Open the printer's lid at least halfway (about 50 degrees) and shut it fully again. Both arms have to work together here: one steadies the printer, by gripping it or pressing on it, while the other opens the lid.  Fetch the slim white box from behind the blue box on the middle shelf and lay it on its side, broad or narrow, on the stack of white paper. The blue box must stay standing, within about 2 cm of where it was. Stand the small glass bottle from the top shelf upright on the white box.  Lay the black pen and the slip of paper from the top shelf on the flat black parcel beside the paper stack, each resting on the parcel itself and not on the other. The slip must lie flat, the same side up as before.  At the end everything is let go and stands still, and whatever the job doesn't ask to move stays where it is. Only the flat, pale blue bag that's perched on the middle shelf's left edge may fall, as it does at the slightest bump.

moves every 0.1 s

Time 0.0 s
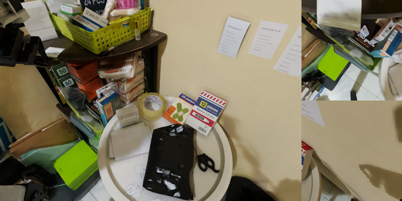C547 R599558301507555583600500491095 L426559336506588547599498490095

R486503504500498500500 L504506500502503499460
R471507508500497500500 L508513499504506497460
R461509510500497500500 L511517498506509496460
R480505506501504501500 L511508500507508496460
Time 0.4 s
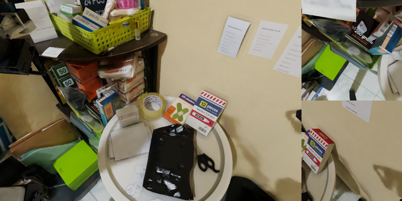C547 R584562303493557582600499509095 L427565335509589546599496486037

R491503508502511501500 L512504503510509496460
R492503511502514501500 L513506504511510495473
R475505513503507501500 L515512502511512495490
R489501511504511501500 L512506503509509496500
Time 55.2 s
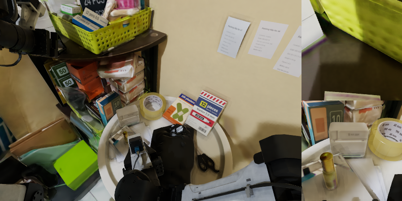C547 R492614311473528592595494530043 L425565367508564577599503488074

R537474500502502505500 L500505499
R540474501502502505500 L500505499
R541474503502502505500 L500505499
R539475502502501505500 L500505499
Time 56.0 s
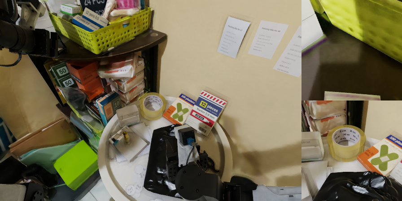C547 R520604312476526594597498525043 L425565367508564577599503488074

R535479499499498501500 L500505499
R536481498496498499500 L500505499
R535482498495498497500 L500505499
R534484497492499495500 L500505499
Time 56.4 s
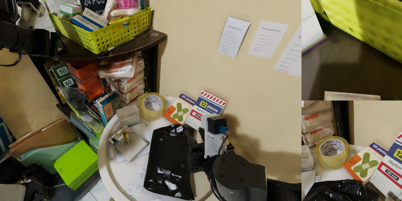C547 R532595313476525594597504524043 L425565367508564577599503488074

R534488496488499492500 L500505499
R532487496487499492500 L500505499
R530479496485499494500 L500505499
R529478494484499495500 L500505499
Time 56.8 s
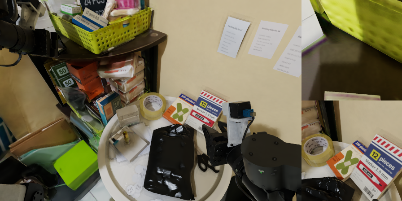C547 R543587314481536591598501520043 L425565367508564577599503488074

R527479493484499495500 L500505499
R519488492487498496500 L500505499
R516491492488497497500 L500505499
R513492492489497498500 L500505499
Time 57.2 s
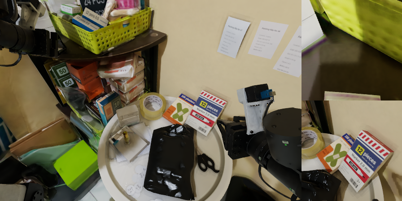C547 R551583313484548586598499519043 L425565367508564577599503488074

R513485495492498499500 L500505499
R509481495495498501500 L500505499
R507484496496497501500 L500505499
R505486496497497500500 L500505499
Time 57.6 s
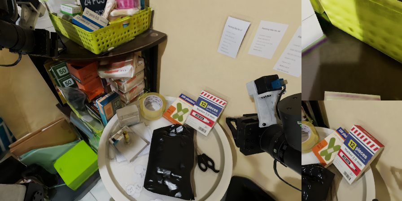C547 R555580312486555582598499517043 L425565367508564577599503488074

R504486498498497501500 L500505499
R503485498499497501500 L500505499
R503484499499498501500 L500504499
R502484499 L500505499
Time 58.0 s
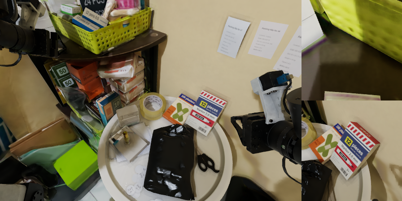C547 R557579312487558580598499517043 L425565367508564577599503488074

R501486500 L500505499
R500488500502498501500 L500505499
R498488500502498502500 L500505499
R497487501503498502500 L500505499
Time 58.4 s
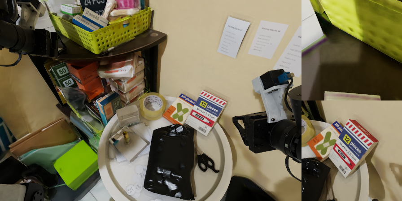C547 R558579312487560579598498517043 L425565367508564577599503488074

R497486501503498503500 L500505499
R497486501504498503500 L500505499
R498488501504498502500 L500505499
R499492501503499502500 L500505499
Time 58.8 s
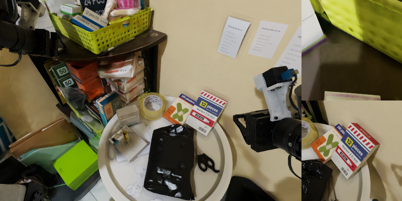C547 R558577312485559580598499519043 L425565367508564577599503488074

R499495501 L500505499
R499496502 L500505499
R499496502 L500505499
R499496502 L500505499
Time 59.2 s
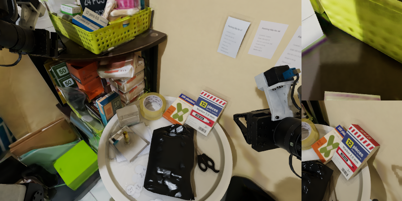C547 R557576312485558580598499519043 L425565367508564577599503488074

R499497501 L500505499
L500505499
L500504499
L500505499
L500505499
L500505499498500502495
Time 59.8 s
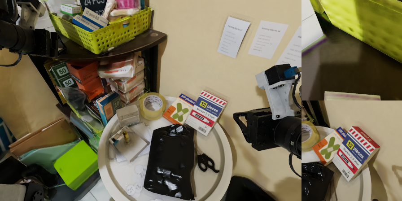C547 R557575312484557580598500519043 L425565367508564577599503488073

L500505499498500502495
L500505499499500501492
L499504499499500501492
L500504499499500501492
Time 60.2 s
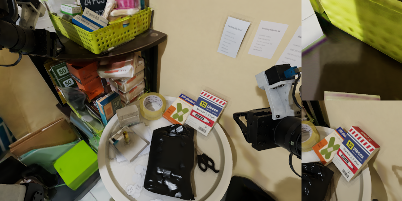C547 R557575312484557580598500519043 L425565367507564577599503488063

L500505499499500501492
L500505499499501501492
L500505499499501501492
L501505499499501501492
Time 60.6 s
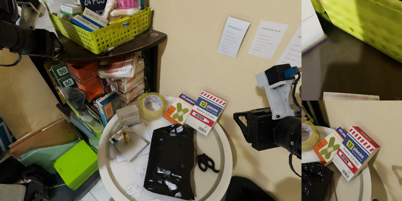C547 R557575312484557580598500519043 L425565367507564577599503488055

L500505499499501501492
L500505499498501501495
L500505498499501501495
L500504499499501501506
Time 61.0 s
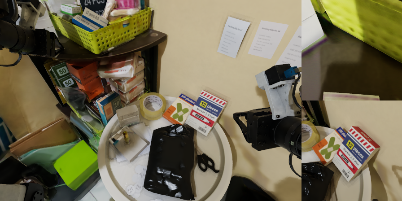C547 R557575312484557580598500519043 L425565367507564577599503488055

L500505499
L500494497
L500484495
L498479482
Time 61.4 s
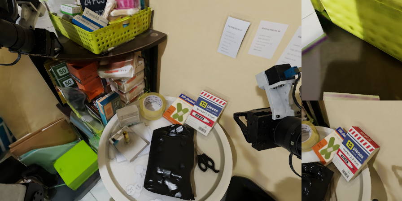C547 R557575312485557580598500519043 L425565366507566575599503488055

L496475473
L496474468
L496473476505501500500
L497472482507501500500
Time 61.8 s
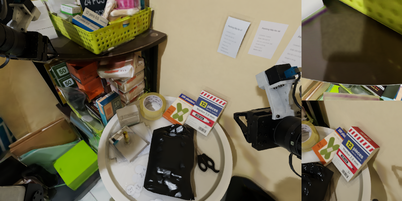C547 R557575312485557580598500519043 L424565357506573569599502489055

L498469488510502500500
L498465491512502501500
L498461493514502501500
L499461496515502501500
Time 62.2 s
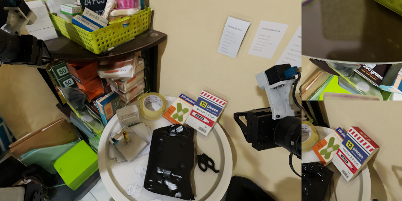C547 R557575312485557580598500519043 L423565351507575565599501489055

L499461499516502501500
L499461500516502501500
L499461500516502501500
L499462500516502501500
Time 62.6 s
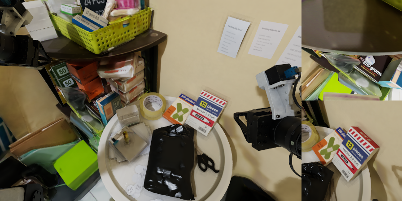C547 R557575312485557580598500519043 L423564348507575565599501489055

L499462503516502501500
L500463506516503501500
L500464508516503501500
L500464510517502502500
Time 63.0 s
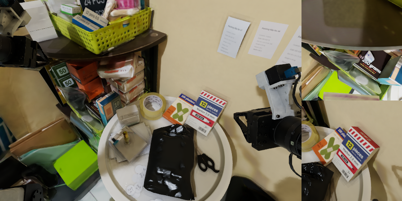C547 R557575312485557580598500519043 L423564347507576565599500489055

L500463510517502502500
L500463511517502502500
L500465511516502502500
L499470512514501501500
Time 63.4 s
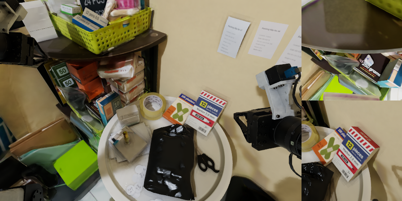C547 R557575312485557580598500519043 L423559347507572569599502488055

L499477512511501501500
L499486510508500501500
L499493507504500501500
L499496504
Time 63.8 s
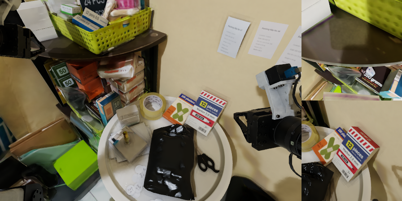C547 R557575312485557580598500519043 L423555349507566575599504487055

L500499501
hold
L500502500
L500503500
L500502500
L500502500
L499502500
L499503500
L499503499
L499503499
L499503499
L500503499
L501502499
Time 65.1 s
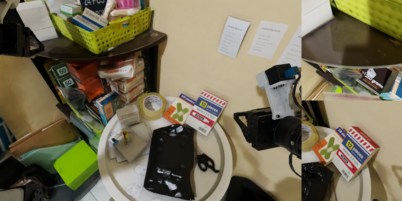C547 R557575312485557580598500519043 L423554350507565575599504488055

L500502499
L500502499
L513506492500505499500
L527511486501511499500
L537515479501515499500
L531508484502513500500
L530505486504512499500
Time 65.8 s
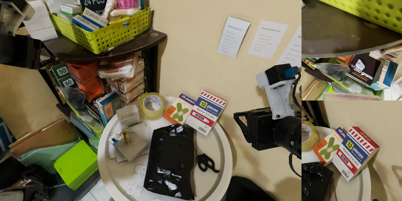C547 R557575312485557580598500519043 L431559344515567573597504477055

L532509485503512499500
L537516481502514499500
L539515480502514499500
L538514482503512499500
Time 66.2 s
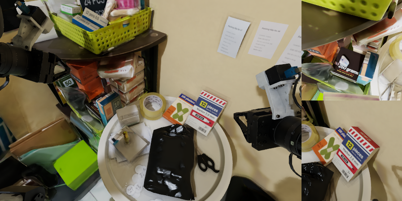C547 R557575312485557580598500519043 L443564338525567569593504463055

L537515483503511499500
L525511489503507498500
L524510490503505498500
L527511490503505498500
